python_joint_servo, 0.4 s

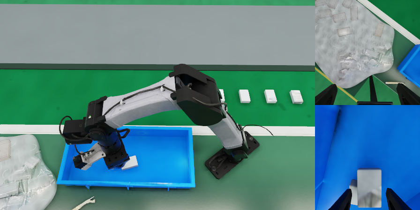R joints 55 119 92 -65 -3 -23, 208 13 40, -8 0 -100, 98 -20 -7, 54. L joints 12 77 98 -85 6 10, 275 354 295, 44 0 -90, 1 -100 0, 92. Camera -88 72 800, 42 -32 -85, -60 -80 0
right.servo_j([0.968, 2.078, 1.607, -1.134, -0.049, -0.407])
right.gripper.move(0.054)
left.servo_j([0.214, 1.349, 1.718, -1.479, 0.104, 0.181])
left.gripper.move(0.092)

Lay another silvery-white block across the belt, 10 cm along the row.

right.servo_j([0.968, 2.078, 1.607, -1.130, -0.049, -0.407])
right.gripper.move(0.051)
